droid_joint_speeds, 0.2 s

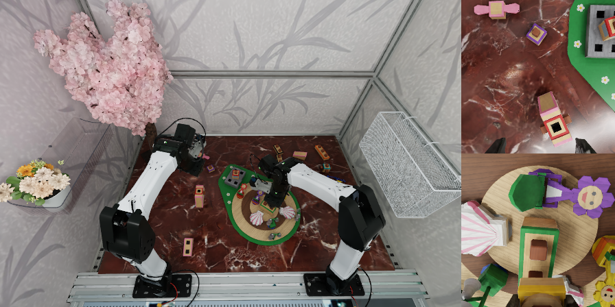R joints 34 103 80 -65 0 -24, 280 -113 83, 3 2 -100, 85 -53 1, 31. L joints -15 93 90 -62 2 10, 373 202 200, 40 -14 -90, -41 -91 -4, 49. Camera -128 68 882, 64 -1 -77, -1 -100 0

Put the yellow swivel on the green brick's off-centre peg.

[0.01, -0.02, -0.04, 0.02, 0.00, 0.23, 1.00, 0.00, 0.00, 0.00, 0.00, 0.00, 0.00, 0.46]
